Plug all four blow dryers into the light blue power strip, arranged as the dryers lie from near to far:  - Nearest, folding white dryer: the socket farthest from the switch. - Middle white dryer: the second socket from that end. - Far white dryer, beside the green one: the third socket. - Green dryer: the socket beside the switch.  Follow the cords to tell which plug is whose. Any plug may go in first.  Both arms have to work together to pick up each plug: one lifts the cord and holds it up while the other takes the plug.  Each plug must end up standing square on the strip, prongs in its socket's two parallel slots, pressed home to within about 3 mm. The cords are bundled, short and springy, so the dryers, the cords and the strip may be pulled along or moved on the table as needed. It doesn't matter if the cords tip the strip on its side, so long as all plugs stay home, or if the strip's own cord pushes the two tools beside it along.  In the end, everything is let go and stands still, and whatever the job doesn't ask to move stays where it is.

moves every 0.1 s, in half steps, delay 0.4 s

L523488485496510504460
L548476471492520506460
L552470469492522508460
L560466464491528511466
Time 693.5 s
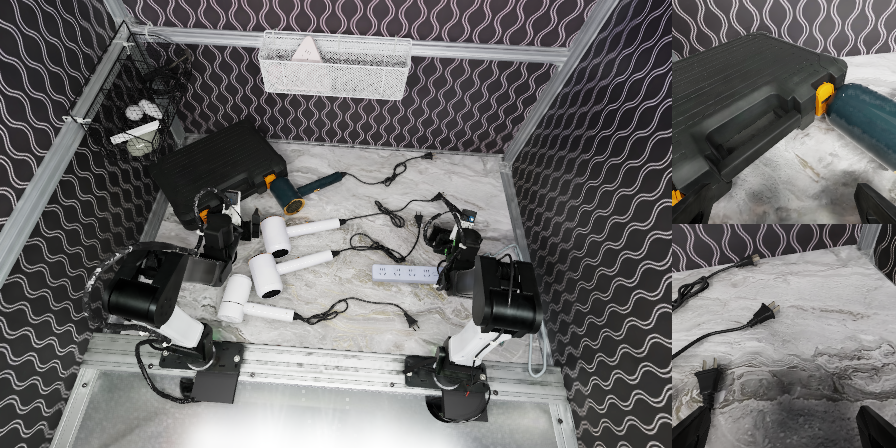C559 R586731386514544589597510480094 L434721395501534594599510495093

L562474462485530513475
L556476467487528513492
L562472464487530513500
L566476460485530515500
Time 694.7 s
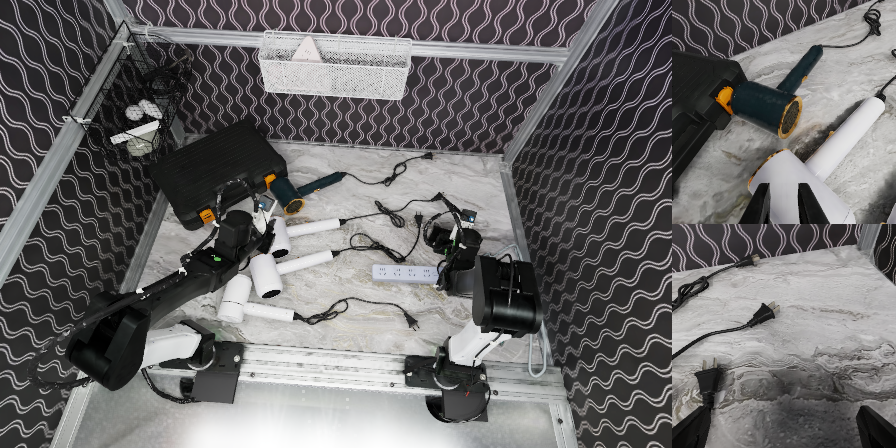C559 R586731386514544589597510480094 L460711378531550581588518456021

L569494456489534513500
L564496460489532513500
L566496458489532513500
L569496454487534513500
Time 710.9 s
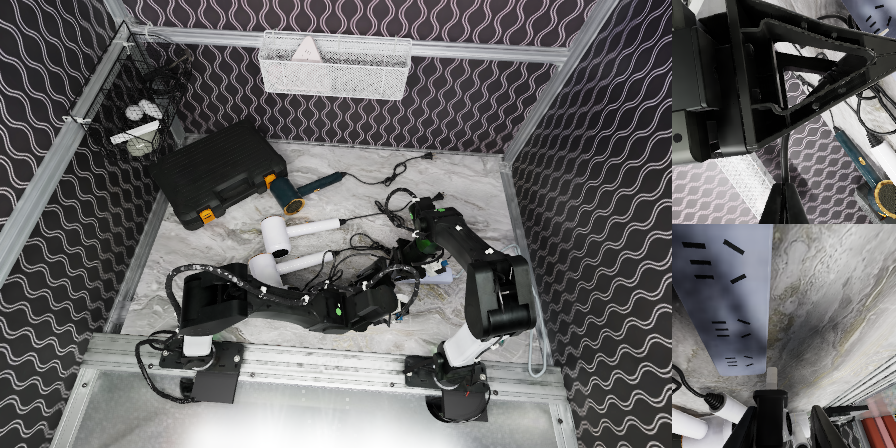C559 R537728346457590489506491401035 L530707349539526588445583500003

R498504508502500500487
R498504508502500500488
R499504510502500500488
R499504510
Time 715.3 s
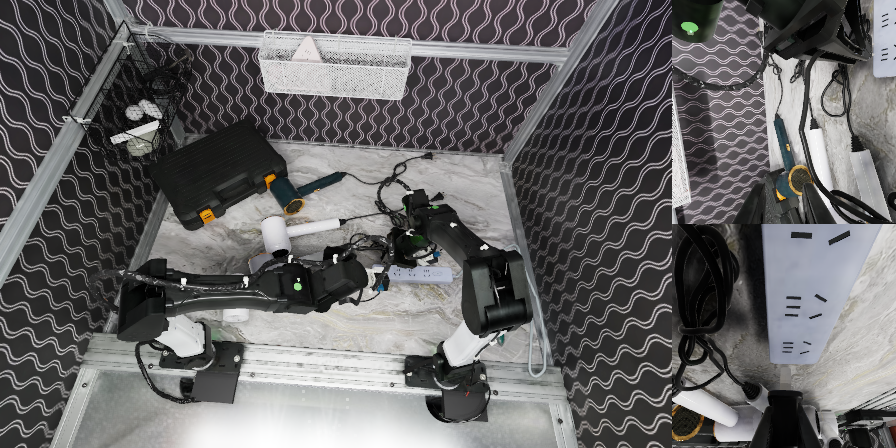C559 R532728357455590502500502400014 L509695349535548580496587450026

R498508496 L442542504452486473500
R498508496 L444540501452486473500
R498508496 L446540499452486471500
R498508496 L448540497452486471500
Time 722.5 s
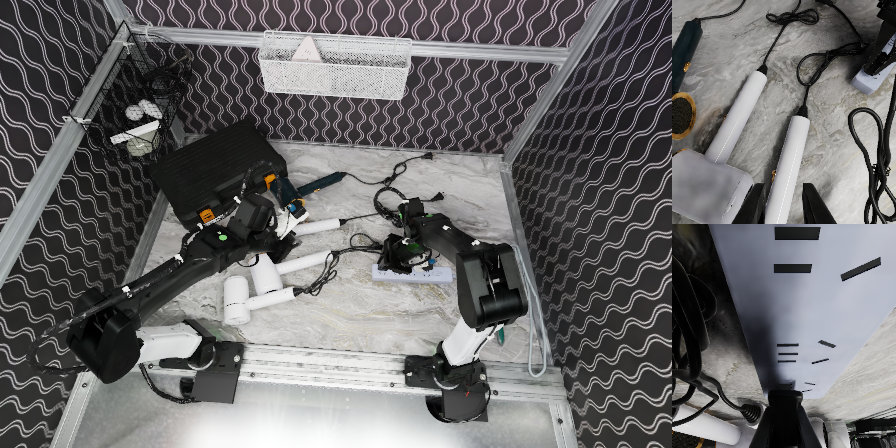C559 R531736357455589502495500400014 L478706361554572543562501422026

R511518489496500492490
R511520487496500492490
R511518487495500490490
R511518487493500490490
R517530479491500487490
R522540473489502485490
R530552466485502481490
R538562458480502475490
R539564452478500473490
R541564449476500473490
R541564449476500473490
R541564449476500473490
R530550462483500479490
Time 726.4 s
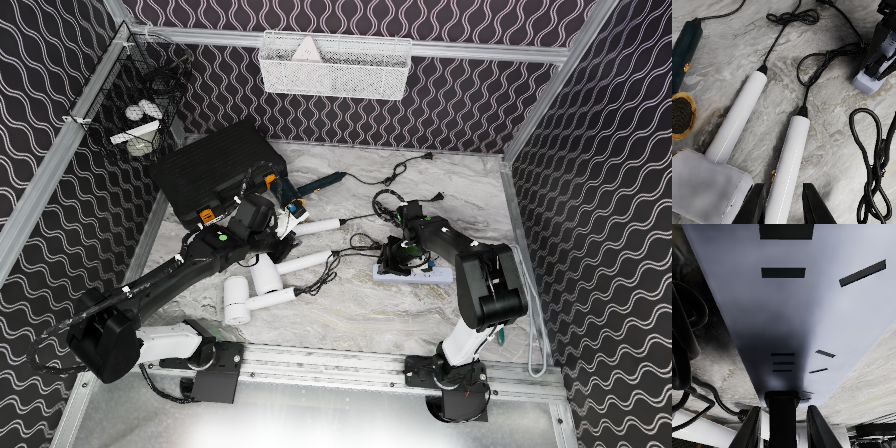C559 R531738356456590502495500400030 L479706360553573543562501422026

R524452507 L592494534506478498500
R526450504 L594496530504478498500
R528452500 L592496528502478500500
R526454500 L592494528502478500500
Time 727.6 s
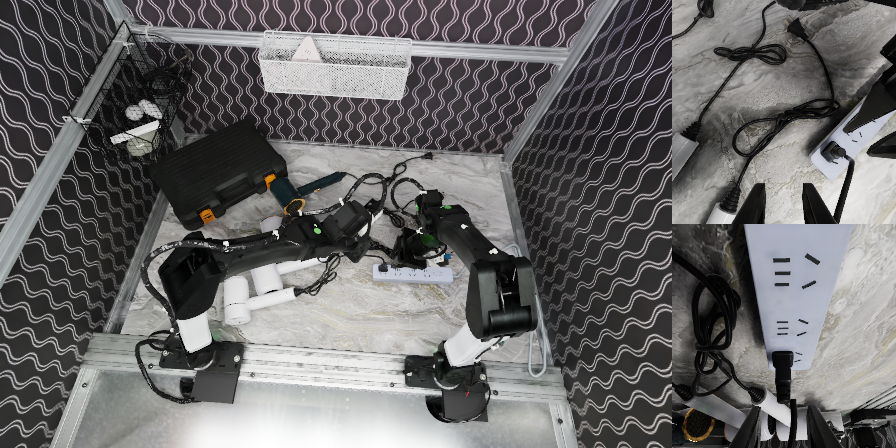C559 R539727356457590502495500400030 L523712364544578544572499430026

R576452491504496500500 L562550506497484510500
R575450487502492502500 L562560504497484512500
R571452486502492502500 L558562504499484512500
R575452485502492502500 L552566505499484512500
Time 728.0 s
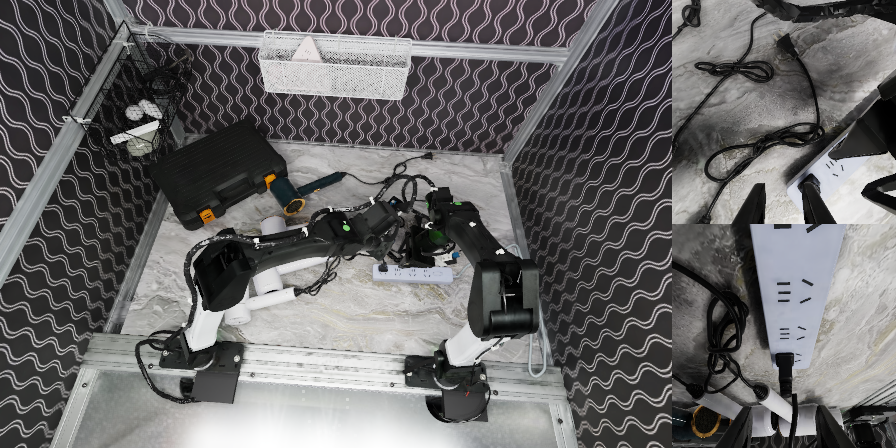C559 R545724356456590503492500400042 L535713366541579545576499435026

R573456482500490502500 L546566503499484512500
R569458482498490502500 L540560504499486510500
R569464482498490502500 L530554502501488510500
R561470480496490502500 L518550501501490510500
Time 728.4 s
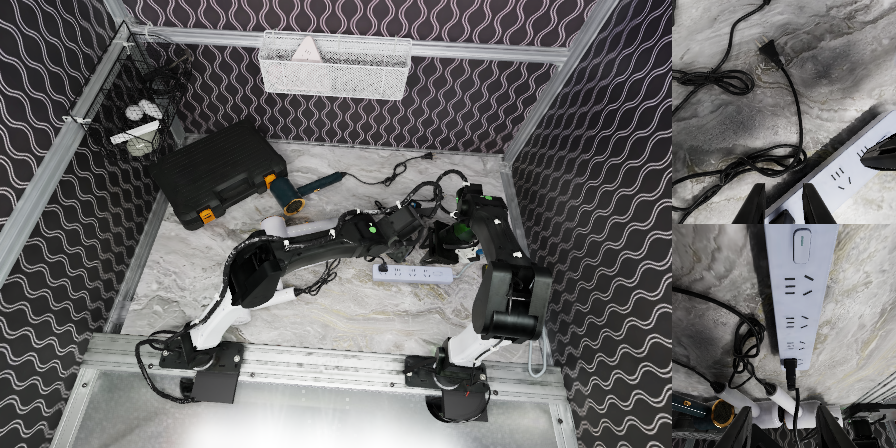C559 R558718357457590506491502400042 L547719367537581545579499438026

R555474481494490500500 L514542499501490510500
R541478483494490500500 L510536499500492508500
R535480484494492500500 L506534500502492508500
R531484484494494500500 L500534498503494510500
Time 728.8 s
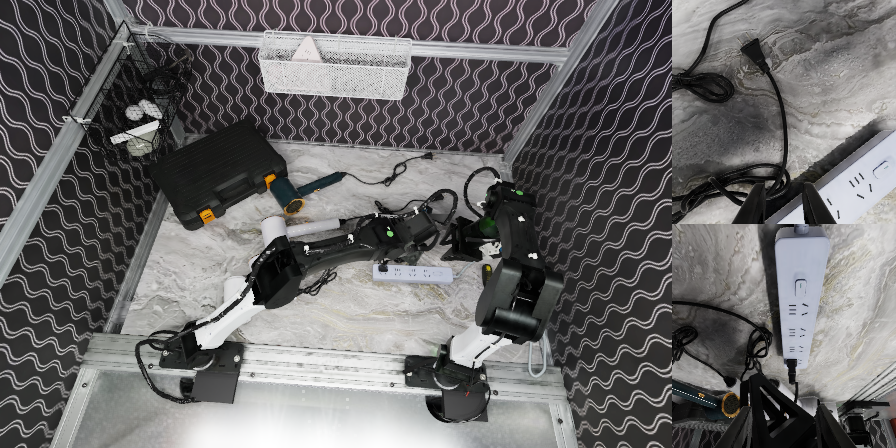C559 R570712356456590508491504400042 L554725368534582546581499441026

R529486484496494500500 L502532498502494508500
R525486486496494500500 L502530498502494508500
R521488489496496500500 L502530496502494508500
R519488491496496500500 L502528498502496508500
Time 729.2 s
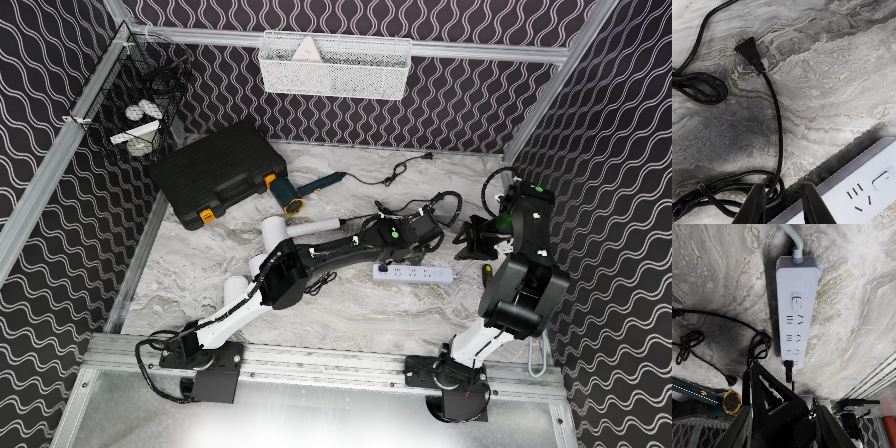C559 R577709355456589506493504400042 L556727368533583546582499443026

R519490491 L502528496502496508500
R521490491 L500528496502496508500
R519490491 L500528496502496508500
R513492491 L500528496502496508500
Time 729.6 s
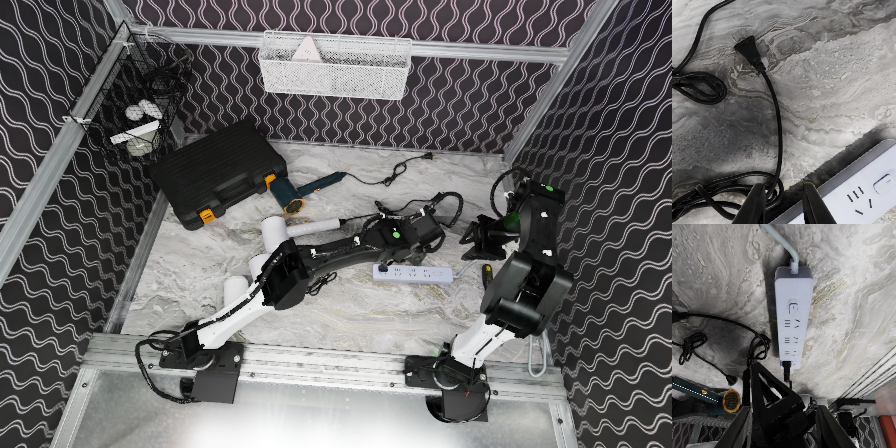C559 R580708355456589506493504400042 L557728368532583546582499443026

R508494492 L500528498502496506500
R506494492 L500528498502496506500
R506496492 L500528498502496506500
R506496494 L500528498502496506500
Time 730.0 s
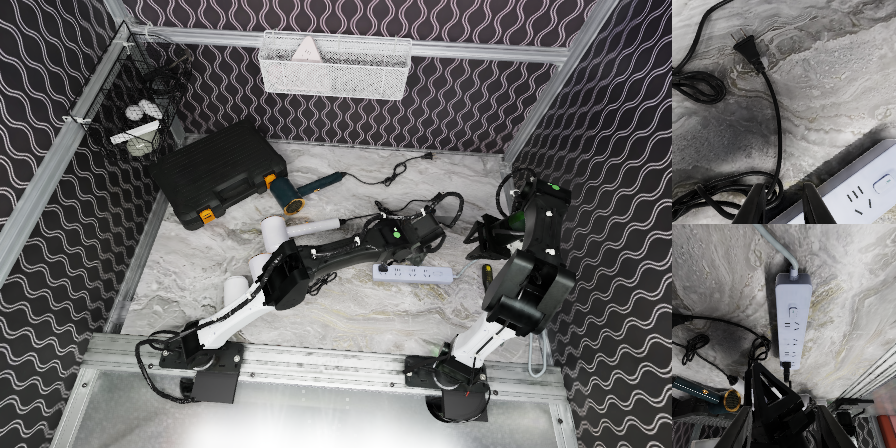C559 R583707354456589506494504400042 L557728368532583545582499443026

R506496494 L500528498502496506500
R506496494 L500528498502496506500
R506496494 L500528498502496506500
R506496494 L500526498502496506500
R506496494 L500518498
R504498496
R502498496 L500492502
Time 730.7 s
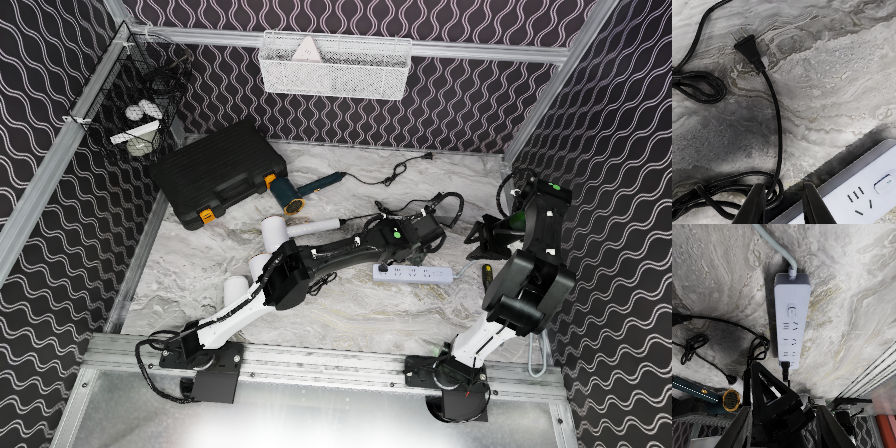C559 R583707354456589506494503400042 L557728368531583546583500444026

L500492504
L500492502
L502492502
L502492502
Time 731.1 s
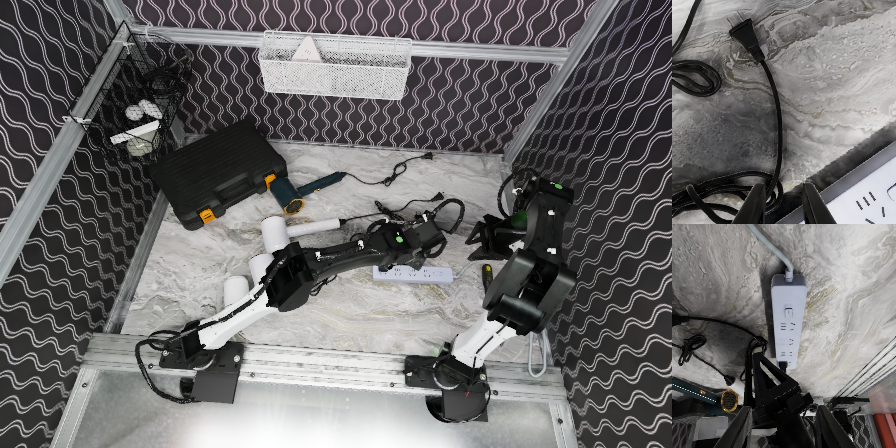C559 R583706354456589504495502400042 L557732367529584546583502445026

L500492502
L500496502
hold
hold
L505516512504500500500
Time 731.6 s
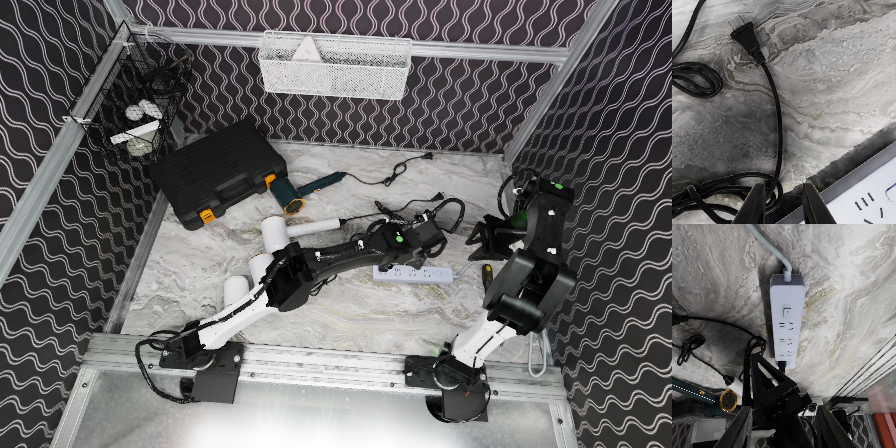C559 R584706353455589504495502400042 L557732368529584546583502445026

L509536523
L516550531506500498500
L518558537506500496500
L516544535508500496500
L514528535508500494500
L512514533508500494500
L512510529506500494500
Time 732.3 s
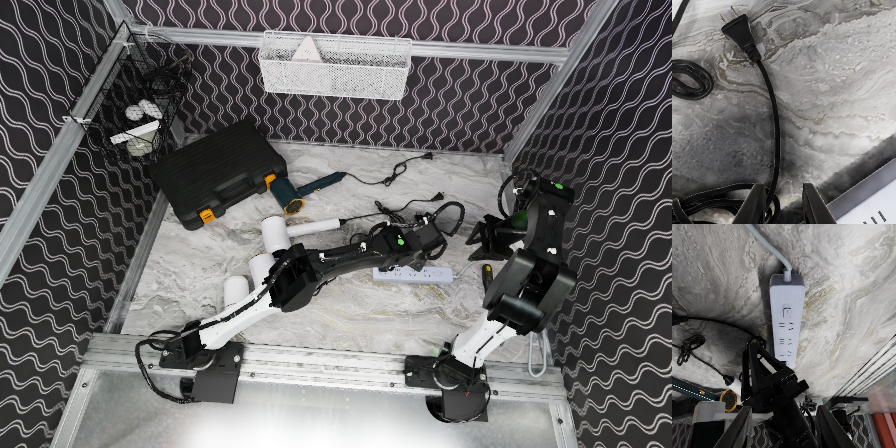C559 R584706353455589504495502400042 L558738369528584547583503445026

L512512525506502496500
L509518523
L505516518
L501514514
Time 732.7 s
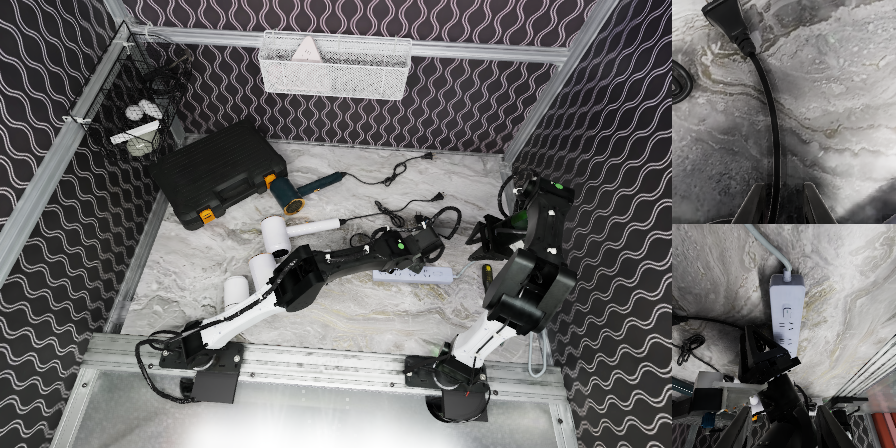C559 R584706353455589504495502400042 L560745371529583548584503445026

L497514512
L495514512500500502474
L495514512500500502474
L497514510500502502490
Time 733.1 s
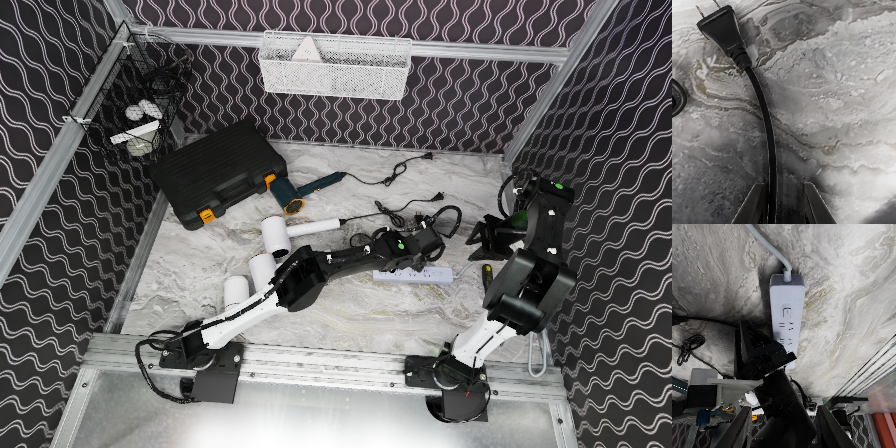C559 R584706353455589504495502400042 L562745373531581549584502445026

L496514508
L496514508
L496514508
L496500508
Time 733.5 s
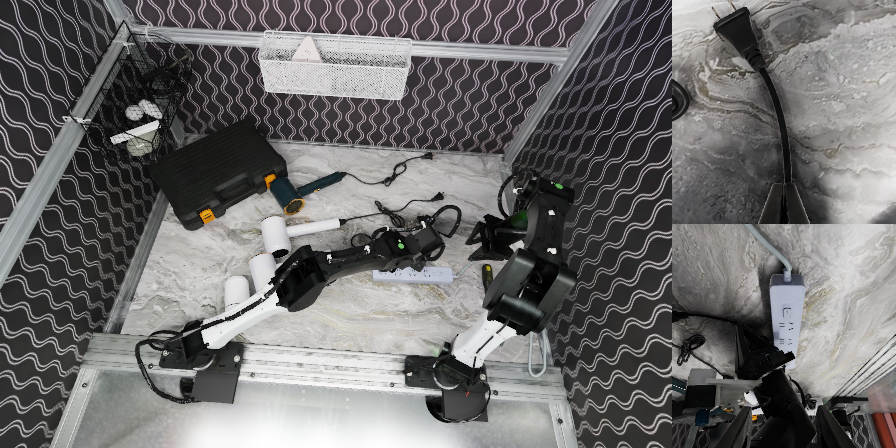C559 R584706353455589504495502400042 L562745373531581550584502445004

L496484508
L496484506
L496486506
L496490504
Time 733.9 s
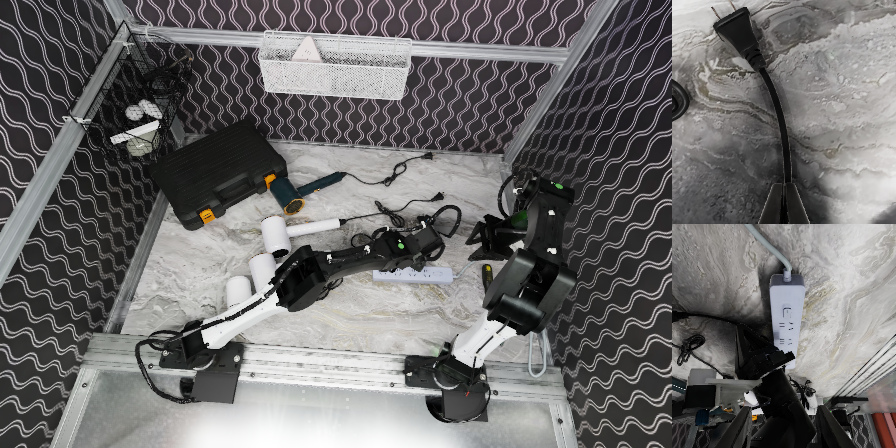C559 R584706353455589504495502400042 L562745373531581550584502445004

L496492504
L498492506
L498492506
L498492506
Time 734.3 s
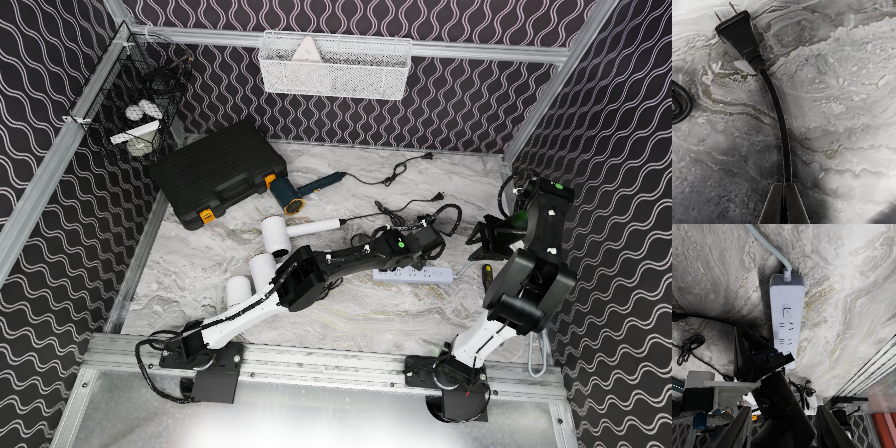C559 R584706353455589504495502400042 L561745374530581550584503445004

L498492506
L498494506
L498494506
L498494506
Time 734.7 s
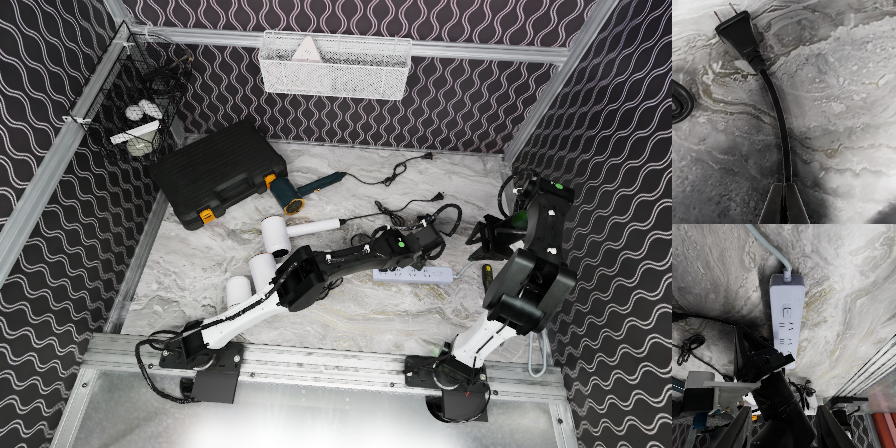C559 R584706353455589504495502400042 L561744374530581550584503445004

L498494506
L498494506
R491502513514494493500 L492472504494506494497
R480504527527490486500 L488450505489512489497
R472504538539484480500 L480426505483520481497
R467500544547482475500 L476400505478526473497
R471498552552484473500 L480380505476530463497
R475502556552486473500 L490364503477534455497
R478502559554486473500 L496358498477538451497
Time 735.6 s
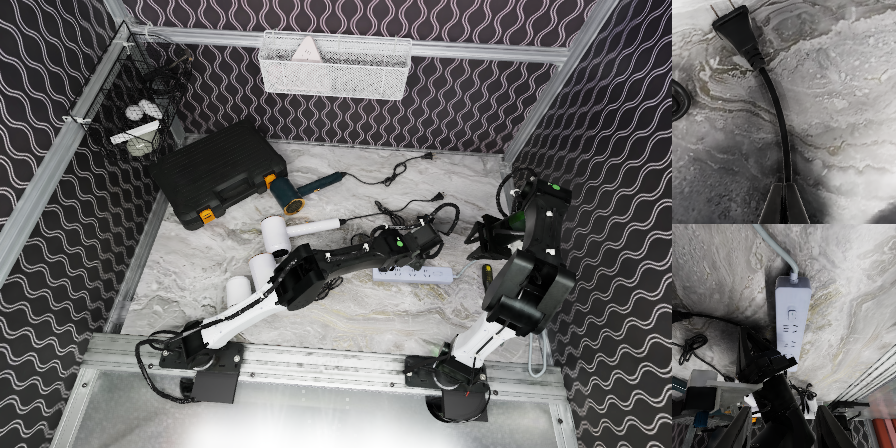C559 R582707355457590507498506400042 L560745373532583546582500443004

R480500563554486473500 L498360492475542451497
R480496567556484473500 L495366486475542451497
R480494569558484472500 L489370483475544453497
R478490571560484472500 L485370477473544454497
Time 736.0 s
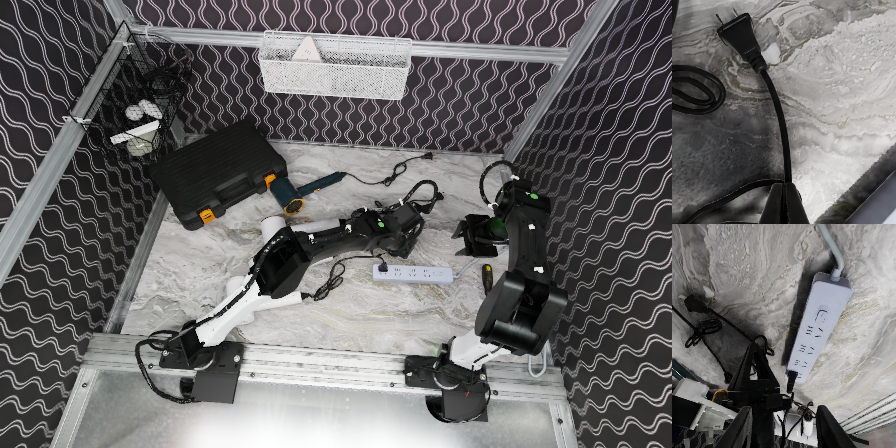C559 R576708359466592521511526404042 L553736375544585530576483437004

R478488571562484472500 L482364475473546452497
R478484573562484472500 L488382473462518462497
R479482575563484474500 L498396472452492473497
R481484579557488477500 L506406472447472481497
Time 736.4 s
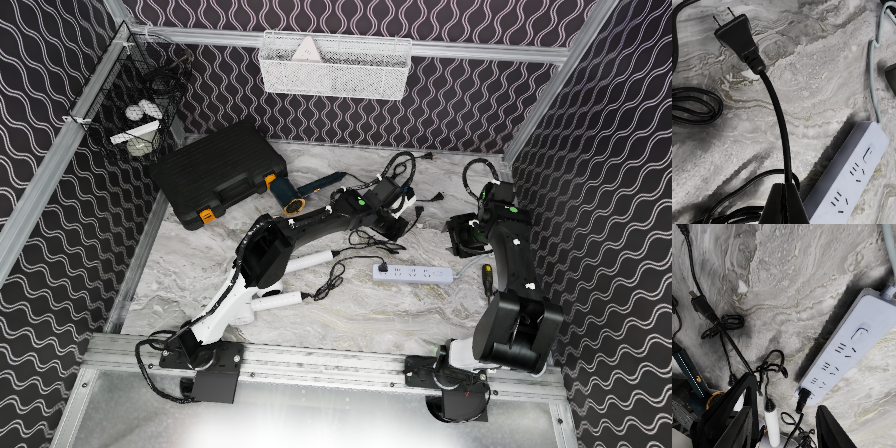C559 R571711364473589537524543413042 L550724377562578511561461431004

R485486577551490481500 L508414473445464485497
R490484569543492485500 L509418479453468487497
R494488558535496488500 L505428480467480490497
R495494548528496492500 L503436480481490491497
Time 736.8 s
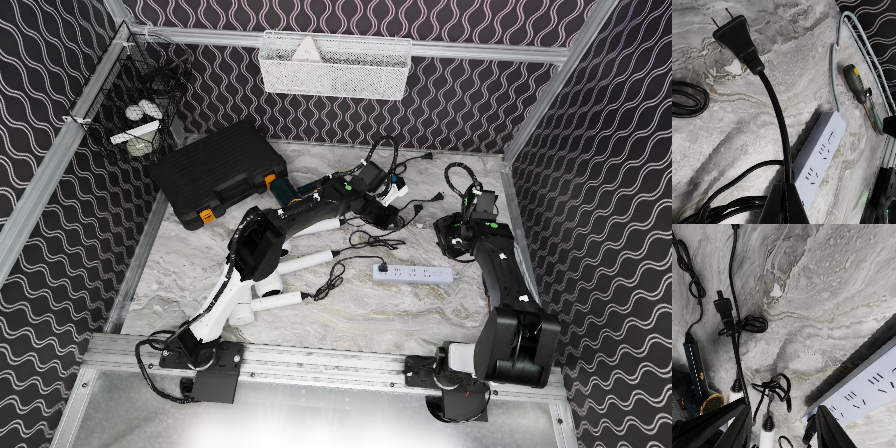C559 R567714370478582552537556426042 L547719377570571495555442440004

R494496540522498495500 L501442480489498491497
R494496536518498495500 L503446480493502490497
R492496535518498495500 L501452480495504490497
R492494529516498497500 L501452480497504490497
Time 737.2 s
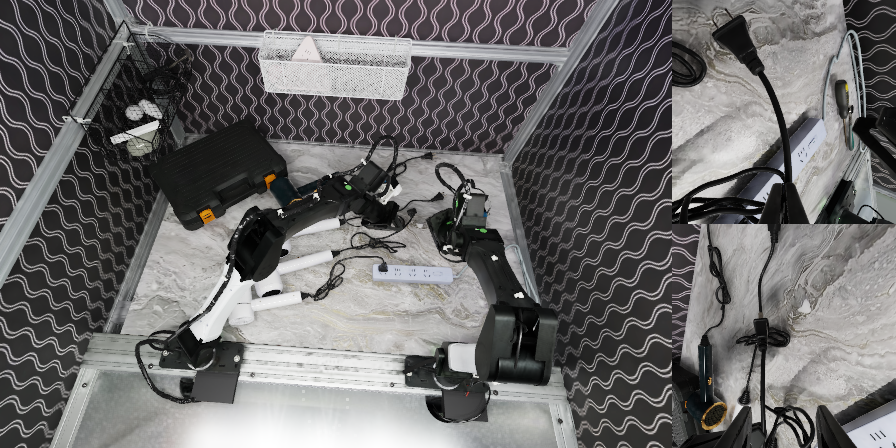C559 R565715377481576562543563436042 L547718377570570492564432464004

R494494528516498497500 L503452480497506490497
R494498526516498497500 L503452480497506490497
R493498524514498497500 L503450480497506490497
R495494520514498497500 L503450482499506490497
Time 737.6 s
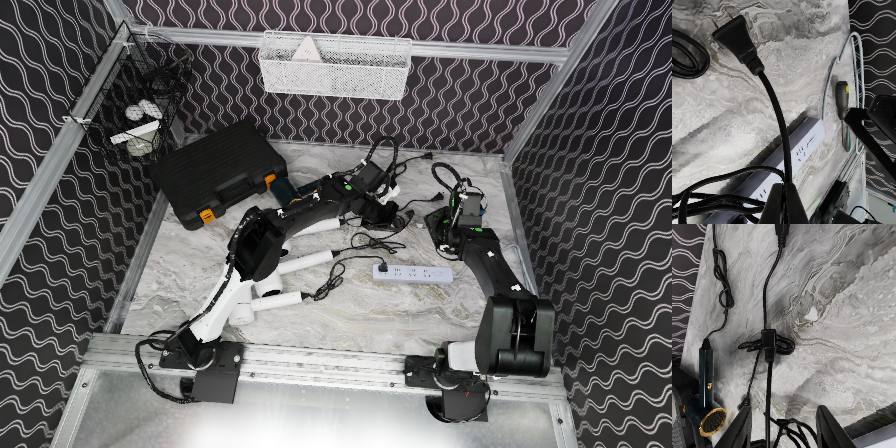C559 R564716380482575564544564437042 L547718376570571491565431468004

R495490518514498499500 L503450482499506490497
R495488516514498499500 L503450482499506490497
R495488516514498499500 L503450482499506490497
R495490514512498499500 L503450482499506490497
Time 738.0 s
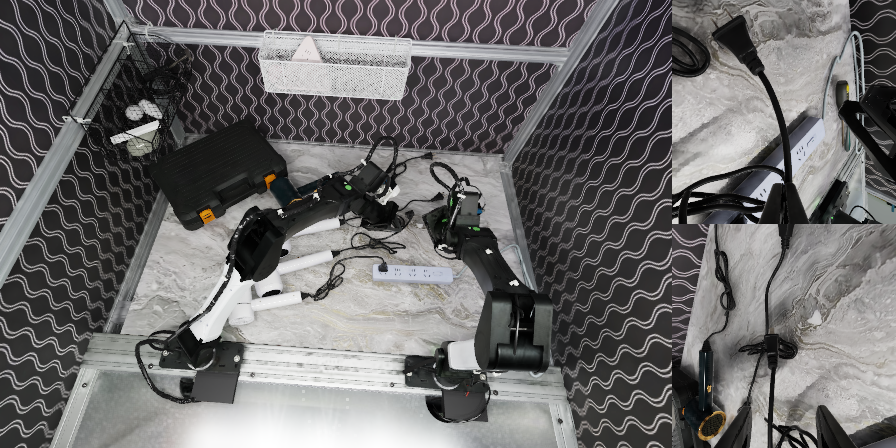C559 R564718382482574565545565438042 L547719376570571491566431469004

R495490514512498499500 L503450482499506490497
R495490514512498499500 L503450482499506490497
R495490514512498499500 L503450484499504490497
R495490514512498499500 L503456488502504492497
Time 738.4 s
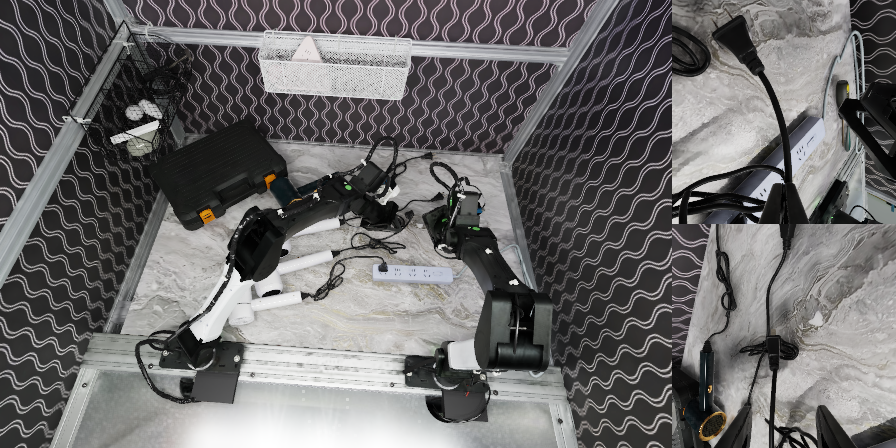C559 R564717382482574565545565438042 L547719376570571491566431469004

R495490512512498499500 L502470492502502494497
R497490510510500499500 L500488494
R496490508508500500500 L500496496
R498490508 L500496498
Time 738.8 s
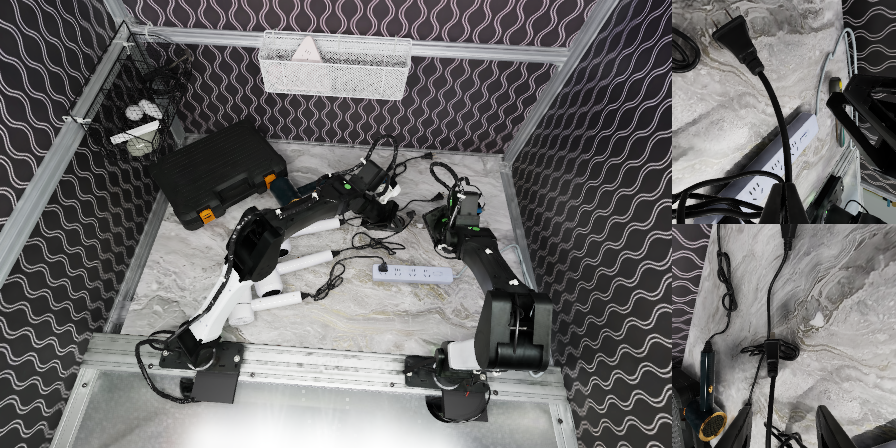C559 R564717382482573566545565439042 L547715375571569489563430468004

R500492506 L502494498
R500494504 L502494498
R500494504 L500494498
R500494502 L502494498
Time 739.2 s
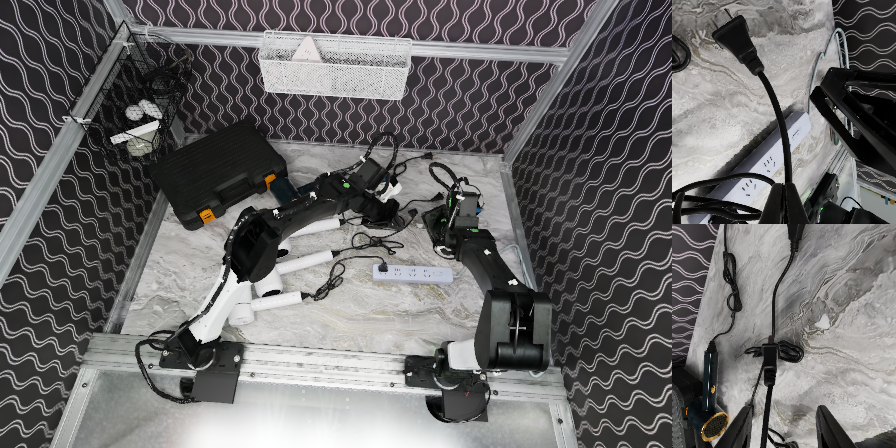C559 R564717383482572567545567441042 L547713374572568489562429468004

R500494502 L502494498
R500494502 L502494498
R500492504 L502494498
R500492504 L502494498
R500492502 L500494498
R500494502 L500494498
R500494502 L500496498
R500494502 L500494498
R500492502 L500494500
R500492502 L502494500
R500492502 L502494500
R491506513500498500500 L500496500
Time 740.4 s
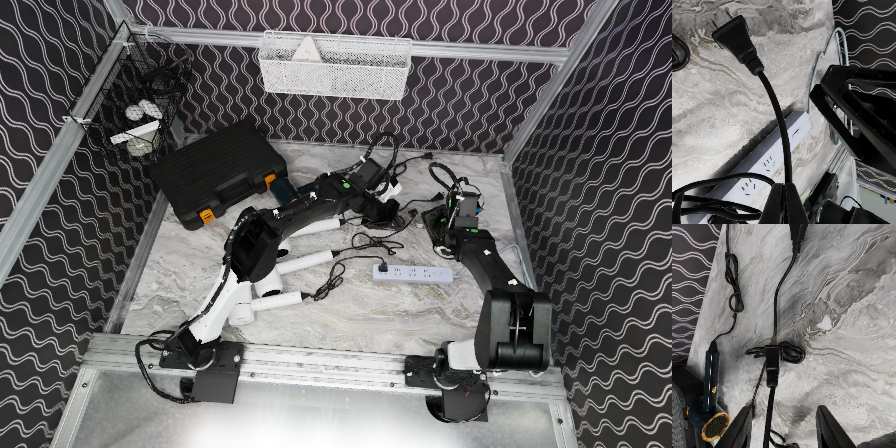C559 R564717384482571568545567442042 L547713374572568489562429468004

R479518523500494502500 L500500502
R472530534498492502500
R470532540498492502500 L502496502
R473522544500494504493 L502496504
R477510547506496504493 L502496502
R484496541508498504495 L502496504
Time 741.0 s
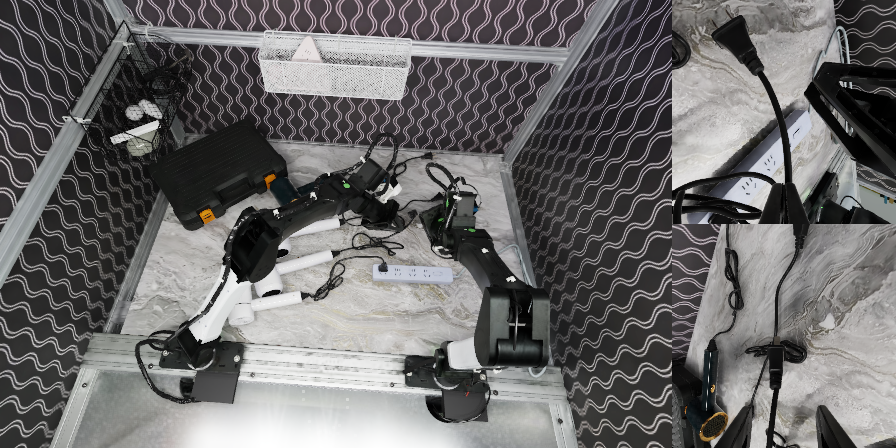C559 R562719385481572567547567442042 L547714374572569488563429468004

R488498537508500504500 L502496504
R490498537506500504500 L502496504
R490500537506500504500 L502496502
R494496530 L502496504
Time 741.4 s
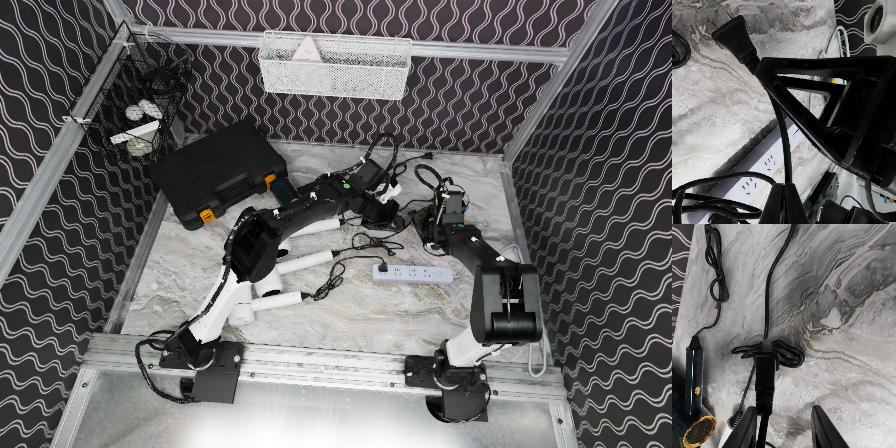C559 R558727388478574563548565441036 L547714374572569488563429468004

R494496526 L502496502
R494494528 L502496504
R494498528 L502496504
R494502528 L502496504
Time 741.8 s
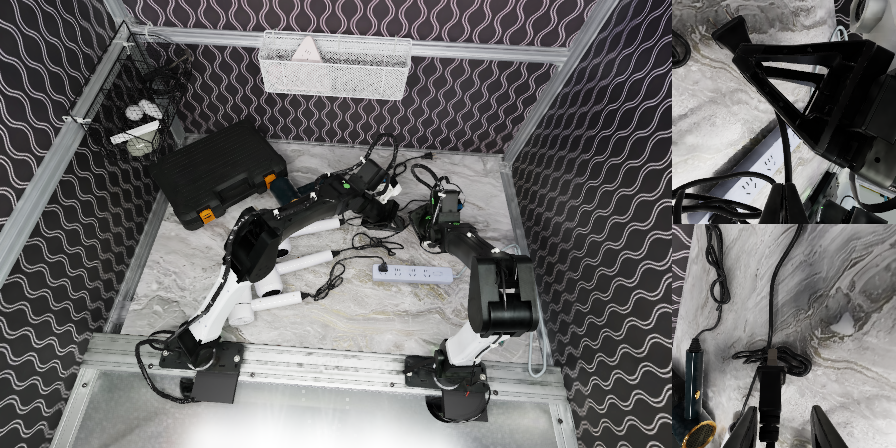C559 R557729391478574564548565442035 L547714374572569488563429468004

R494500526 L502496504
R495496524 L502496504
R497490520 L502496502
R499488518504502502466 L500496502
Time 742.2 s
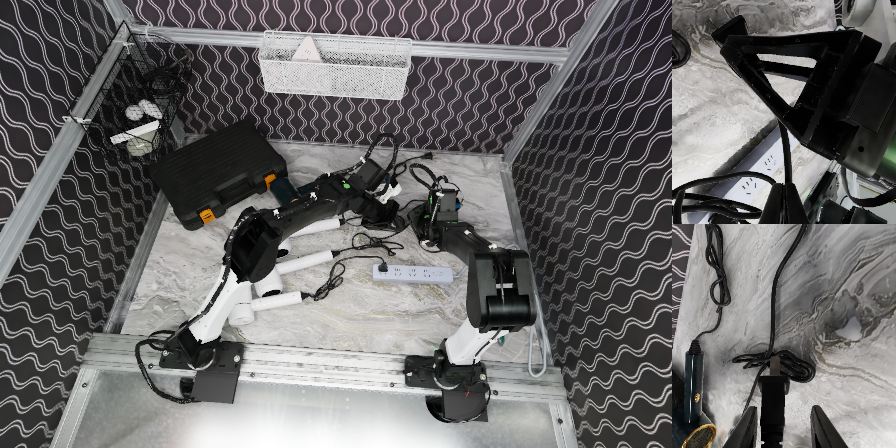C559 R556730393477573564548566442035 L547714374572569488563429468004

R499488516504502502466 L500496502
R499490516502502500487 L500494502
R503494512500502500488 L498492504
R503494512500502500488 L498494504
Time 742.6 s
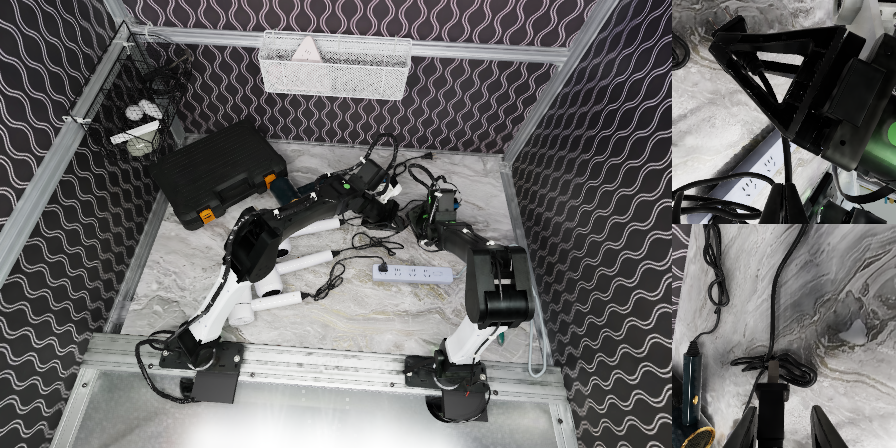C559 R556731394477573565548566442025 L547714374572568488562429468004

R503494512500502500488 L498494504
R503494512 L498494504
R503494512 L498494504
R503496510 L498494504
R500498508 L498496502
R502498508 L498496502
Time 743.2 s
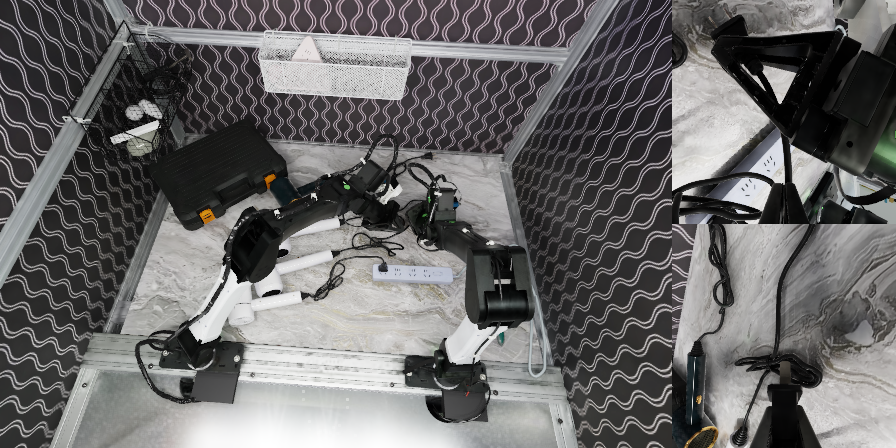C559 R555731395477572565548567443013 L547714373572568488562429468004

R502498508 L498496502
R502498508 L498496500
R500498508 L498496500
R502498508 L498496502
R502498506
R502500504
R502500504
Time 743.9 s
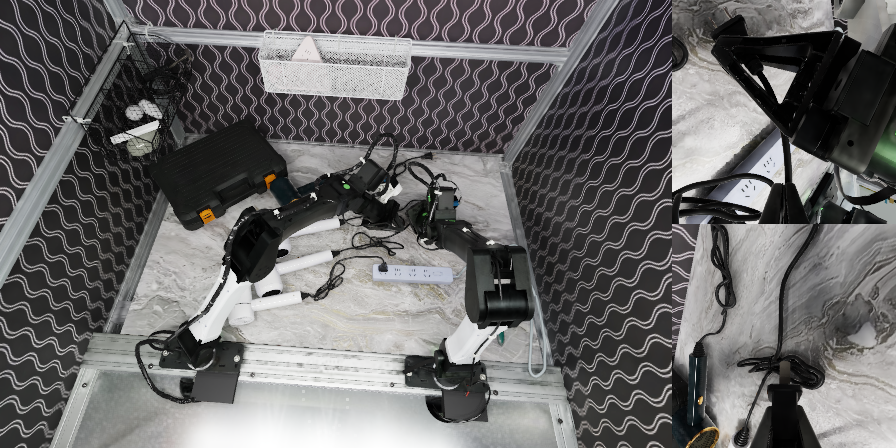C559 R555730395477572565548567443013 L547714374573568489562428467004

R502500504
R502500504
R502500504
R502500504
R502500504
L500498496
L500498496
L500496496
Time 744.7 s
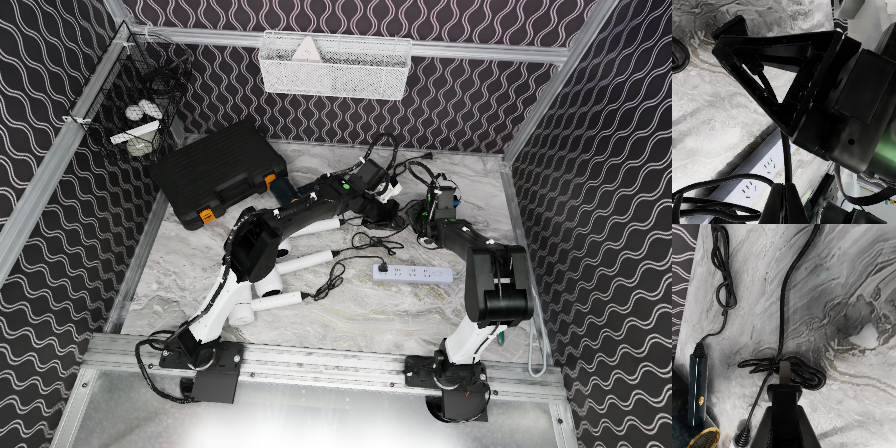C559 R555730395477572565548567443013 L547714374573568489562428467004

L500496496
L500496496498502502523
L500496496498502502523
L500496496498500500517
R496496500
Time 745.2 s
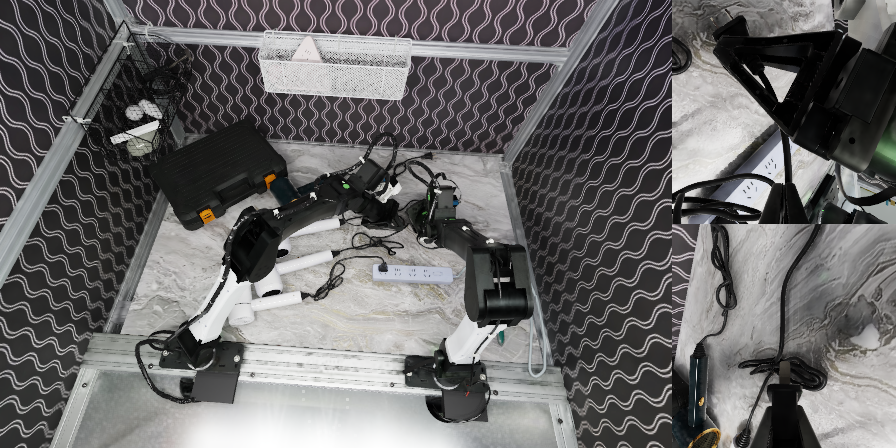C559 R555730396477572565547567443013 L547714375573568490562429467004

R496496500 L502508500
R496496500 L502514502
R496496500 L480502503500500504500
R496496500 L458484507
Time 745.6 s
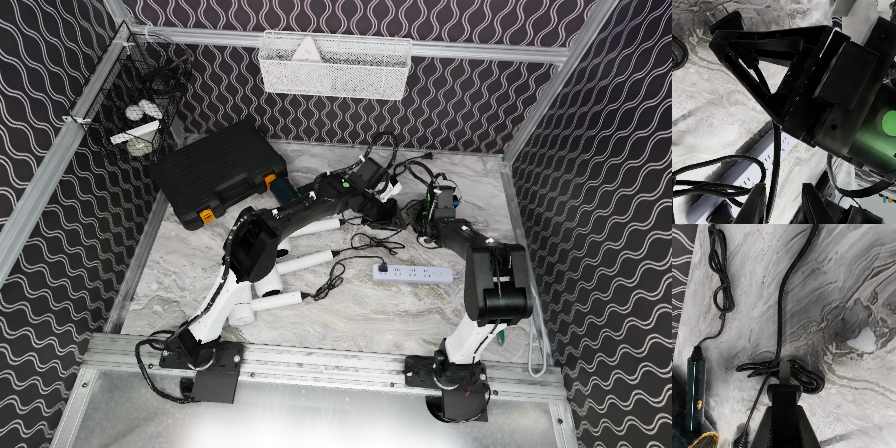C559 R556731396478573565548566442013 L547712374573568489562428468026

R496496500 L434472504508502506500
R498496498 L418468505514502507500
R496496498 L436488506512502507500
R498496500 L436502502519504511500
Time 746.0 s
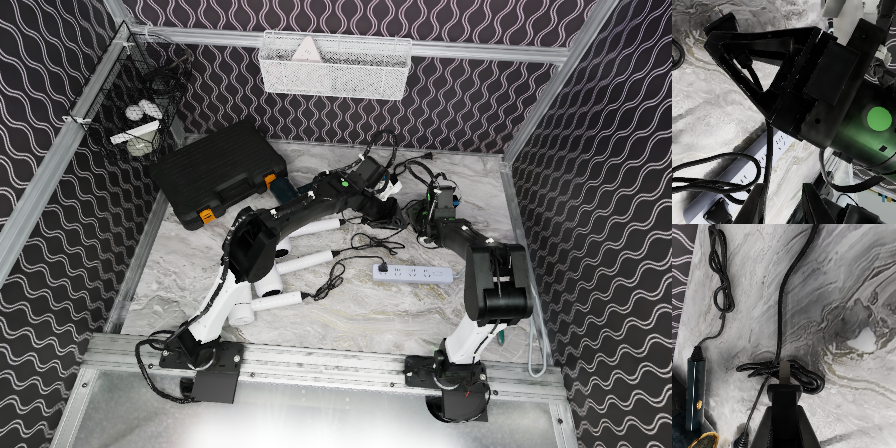C559 R556731396478573565548566442013 L546710373573567488561428468026

L432516496525506517500
L432528496523504519500
R493496482490504507490 L424514501531504518500
R488496465481508511490 L420508505537504518500
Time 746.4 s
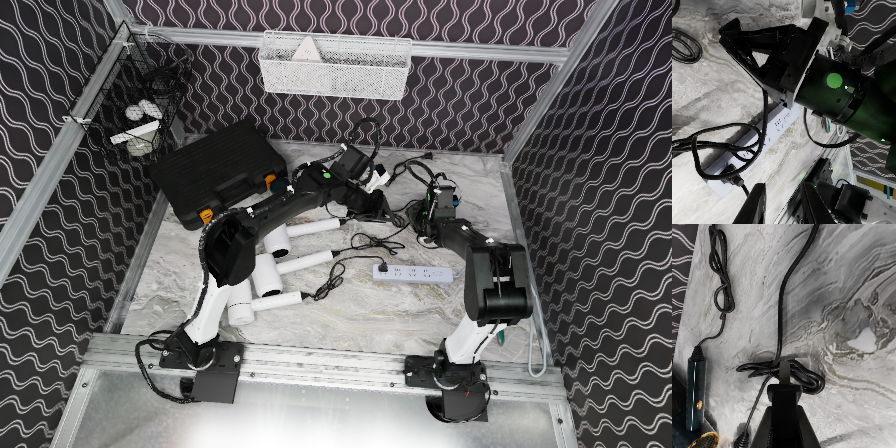C559 R556730396478573565548566442013 L536699373574567492560429463026

R489496459477510511490 L426514504535502518500
R487492449473510514490 L422520507537504518500
R485484443469512516490 L418528505539504520500
R485484447473510516490 L426534510535502518500
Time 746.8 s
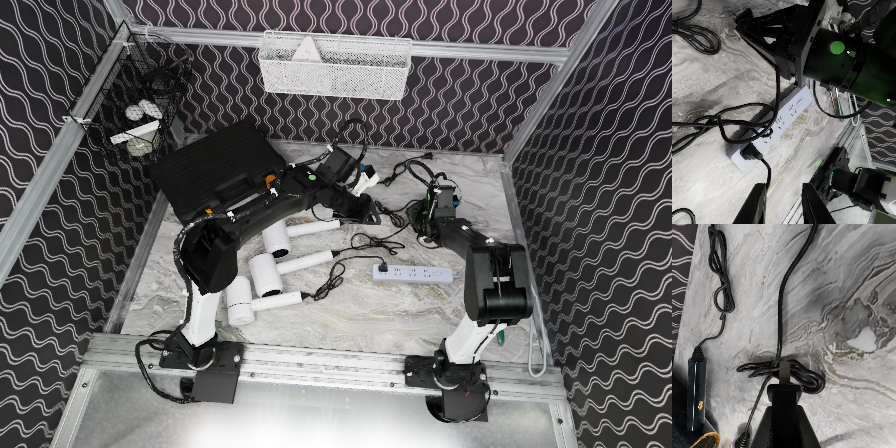C559 R556731396478573564546566440013 L526698369570571497562437453026

R484484441469512516490 L427534512539504518500
R484488433465512518490 L427532514543504515500
R484488439469510516490 L433536514539504516500
R484486435467510518490 L429534514541504516500
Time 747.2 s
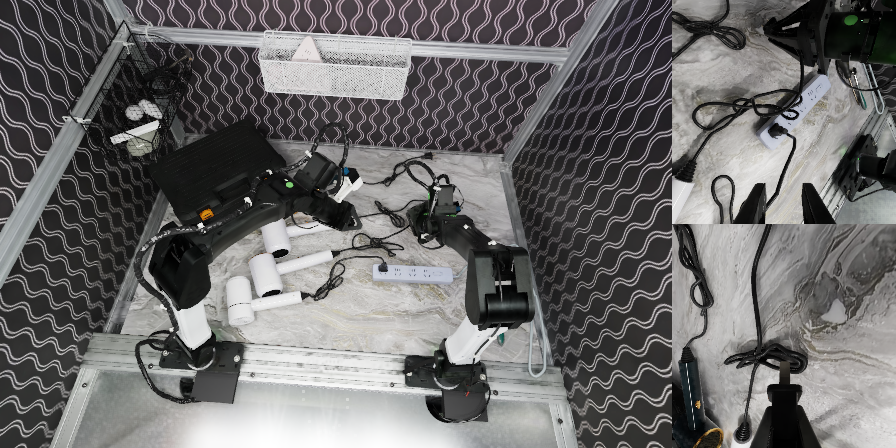C559 R555730390478580556538560430013 L514696365566575506564449442026

R484484431465512518490 L427534516543504515500
R486484437469512516490 L433536514539504516500
R484484433465512518490 L431534514539504518500
R482486429463514518490 L429532514543504517500
